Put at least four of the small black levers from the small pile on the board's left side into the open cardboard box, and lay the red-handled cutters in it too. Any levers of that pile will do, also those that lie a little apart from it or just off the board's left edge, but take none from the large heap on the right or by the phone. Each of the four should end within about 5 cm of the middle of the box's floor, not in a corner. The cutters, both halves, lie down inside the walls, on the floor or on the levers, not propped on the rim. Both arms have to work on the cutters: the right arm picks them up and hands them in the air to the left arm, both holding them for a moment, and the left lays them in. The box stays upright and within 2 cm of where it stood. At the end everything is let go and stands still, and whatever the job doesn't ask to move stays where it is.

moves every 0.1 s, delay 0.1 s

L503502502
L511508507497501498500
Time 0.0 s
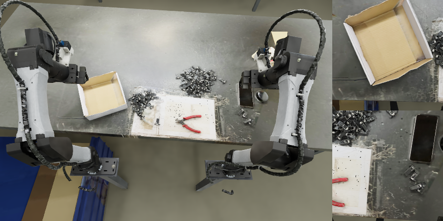C560 R590644363500590543600500500093 L414644368502589546600499496094

L525517515494501496500
L541529522490502493500
L556539525487501493500
L568547523485499493500
L579552516484498495500
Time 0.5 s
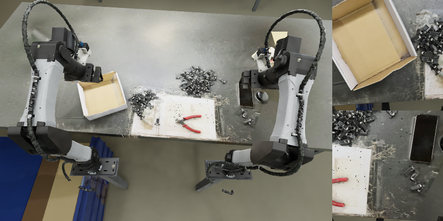C560 R590644363500590543600500500093 L429653374510593534599493489094

L587557506483496497500
L590561494483495500500
L589563482484494503500
L583562470486493506500
L574559462489493508500
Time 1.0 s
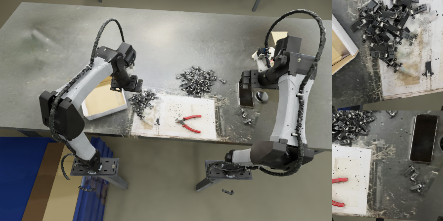C560 R590644363500590543600500500093 L468677372512599510598490483094

L561554458491492510500
L546547461494492510500
L531538468496492509500
L516526478498493507500
L503515491499493505500
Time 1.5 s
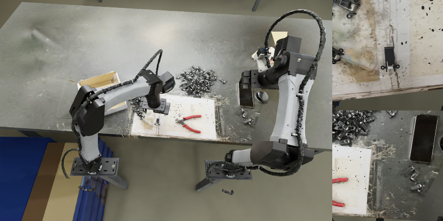C560 R590644363500590543600500500093 L493696355503600499598497483094

L496508498500494504500
L493506499500495504500
L492506498499497505500
L492506497499498505500
L492506497499498505500
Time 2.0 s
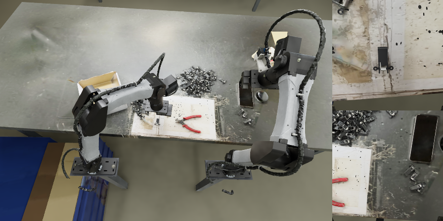C560 R590644363500590543600500500093 L495697354503600500599497487094

L493506497498499504500
L494505497498499504500
L496503498
L498501498
hold
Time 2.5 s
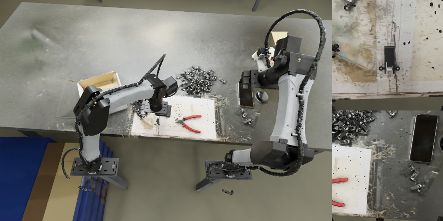C560 R590644363500590543600500500093 L493699354499600499599501488094

hold
hold
hold
L501507500500500499460
L502516500500500499460
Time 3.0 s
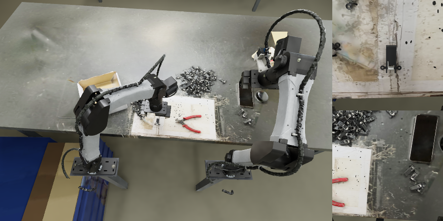C560 R590644363500590543600500500093 L493699353498600499599502489084

L502524499500501499461
L504528500501501498481
L506529502501501498490
L507527503502501497500
L508523504502500497500
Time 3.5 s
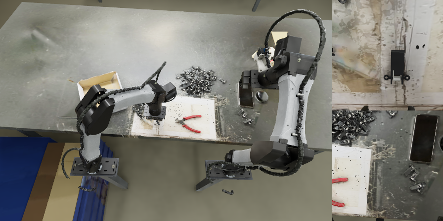C560 R590644363500590543600500500093 L491708352496600497599504489036

L507514504502500497500
L508512504502500497500
L507511503502501497500
L505513502
L504513501
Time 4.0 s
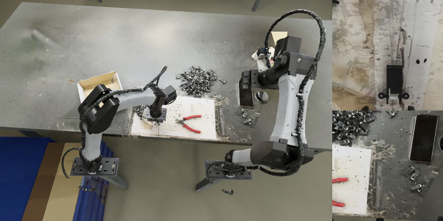C560 R590644363500590543600500500093 L492714353498600499599502489035

L504512501
L504511501
L504510501
L504508501
L503505501
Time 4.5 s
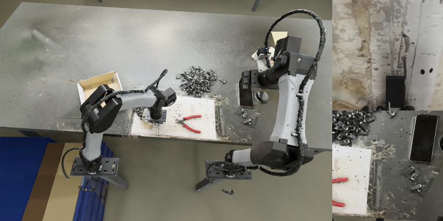C560 R590644363500590543600500500093 L492718353498600499599502489035

L503503500
L503503500
L502503500
L502503500
L502502500
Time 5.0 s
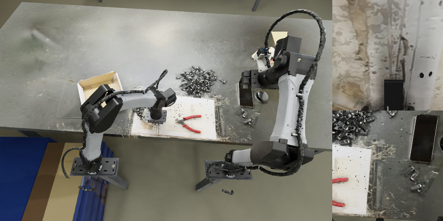C560 R590644363500590543600500500093 L493718353498600499599502489035

L502501500
hold
hold
hold
L500500500499500500471
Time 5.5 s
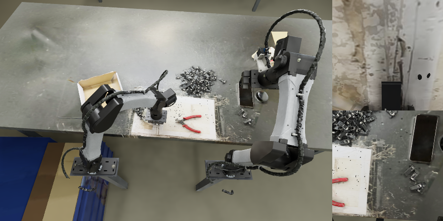C560 R590644363500590543600500500093 L493719353499600500599501488035

L500500500499500500471
L500500500500500500487
L500500500500500500493
L500499500500500500493
L500500500500500500493
L499486500
L498472501
L494460503
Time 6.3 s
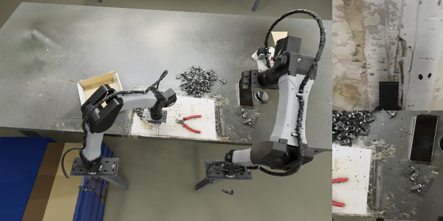C560 R590644363500590543600500500093 L493718353498600499599502488014

L493450507
L493458505
L494468505
L495481502
L497486502
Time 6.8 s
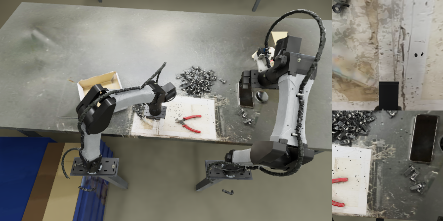C560 R590644363500590543600500500093 L491709353497600498599503487014

L499486503
L500486504502499497490
L501487505502499497490
L502489504502499497490
L502494502
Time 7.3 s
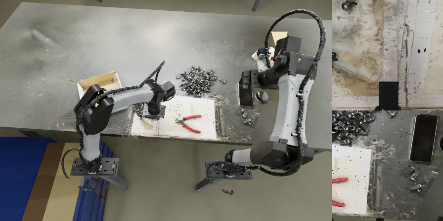C560 R590644363500590543600500500093 L491706354498600499599502488014

hold
hold
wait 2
L489496505499496500490
L478491511499493500490
L467487516500489500490
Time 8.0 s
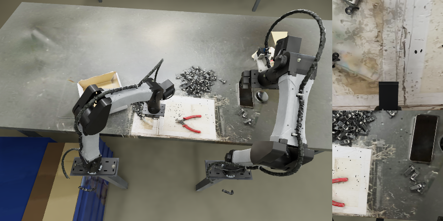C560 R590644363500590543600500500093 L490705355499600499599501490014

L462485517500488501490
L460489514499488501490
L459493513498488502490
L457498512497487503490
L458499513497487502490
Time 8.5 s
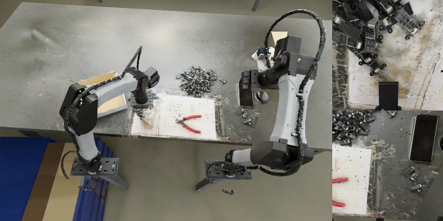C560 R590644363500590543600500500093 L476698364501600501600499509014

L459501512498488502490
L459502513498488502490
L460503513498488501490
L460503514498487501490
L460503514498487501490
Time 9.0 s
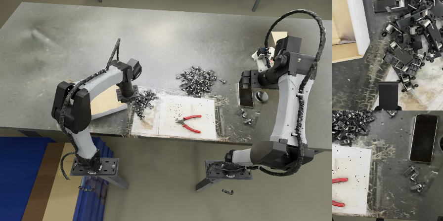C560 R590644363500590543600500500093 L459697372500600500596500529014

L461503514498487501490
L462503515499488501490
L463503518499488501490
L464504520499488501490
L464506521498487501490
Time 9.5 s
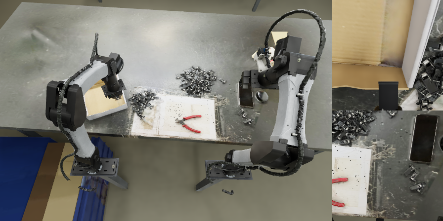C560 R590644363500590543600500500093 L442696379500600501588499547014

L463510519497487501490
L462511518496487501490
L463512518497487501490
L463513518497487500490
L466519517497488500490
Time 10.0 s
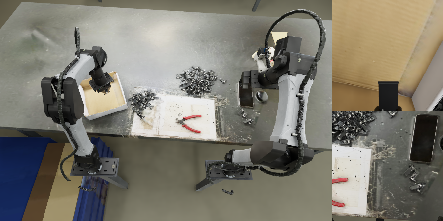C560 R590644363500590543600500500093 L427696387500600502577499563014

L468524516496489500490
L475534513497493500490
L481540512498495500490
L486545510
L489549507
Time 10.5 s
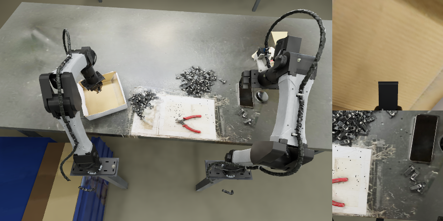C560 R590644363500590543600500500093 L415703393500600501569500573014

L493546504
L496540503
L498528503499501500522
L499520501498501500522
L499517499498501500517
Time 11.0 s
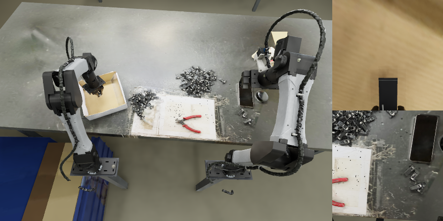C560 R590644363500590543600500500093 L413713394500600501568499573026

L500516497497500500500
L500516497497500500500
L500517496496500500500
L500502495496500500500
L501485495
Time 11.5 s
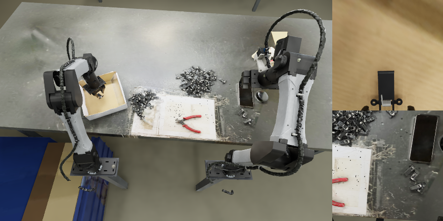C560 R590644363500590543600500500093 L413714395500600501569499573035

L504467495
L508454497
L512448495
L515444493
L513456494
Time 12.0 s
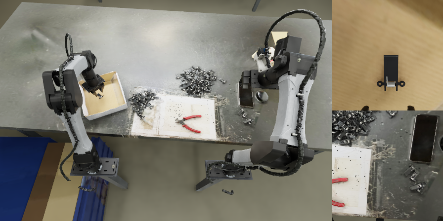C560 R590644363500590543600500500093 L414708393500600496569502573035

L509470495
L505482495
L503485497
L503485499
L502486501503499501500
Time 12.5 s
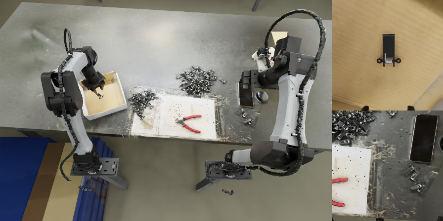C560 R590644363500590543600500500093 L416701391500600495569503573035

L501488503503500500500
L501493503
L500498501
hold
hold
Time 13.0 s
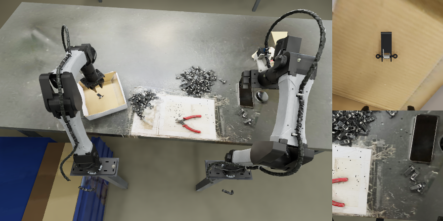C560 R590644363500590543600500500093 L416698392500600498568501573035

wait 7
L506502499
L521502497
L542502492
L564501484500499500500
L578499476501497500500
L584497468502495500500
L583498460502492500500
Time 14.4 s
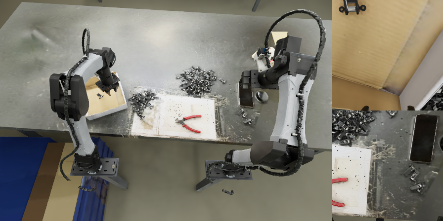C560 R590644363500590543600500500093 L439698386500600496573503568035

L576500454502491500500
L565502452502490500500
L552502454501489500500
L538502462501489500500
L522502476501490500500
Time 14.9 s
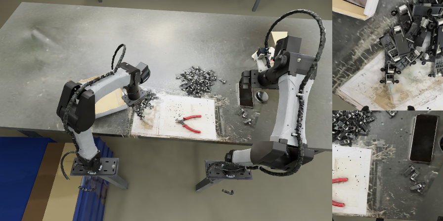C560 R590644363500590543600500500093 L470698365499600498574502568035

L509502489501491500500
L501502498501493500500
L499501500501495500500
L498501500500497500500
L498501499
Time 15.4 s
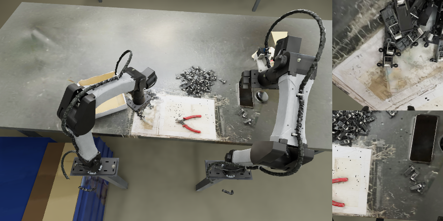C560 R590644363500590543600500500093 L474698361500600498569501572035

L498501499
L498501499
hold
hold
hold
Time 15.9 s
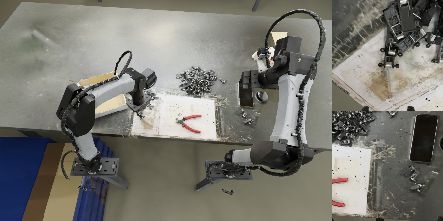C560 R590644363500590543600500500093 L474699361500600498568502573035

L499507501503502503500
L498515501505504505500
L498524502509507509500
L499529504512509511500
L502529506511508509500
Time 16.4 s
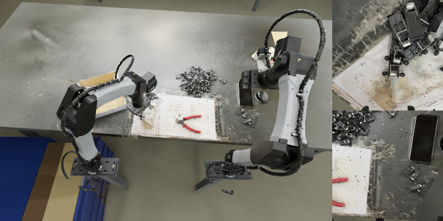C560 R590644363500590543600500500093 L472704360495600501570503571035

L502527509509505506500
L501524511507503504500
L500521509504502504500
L500521506502502504500
L500519504501502503500
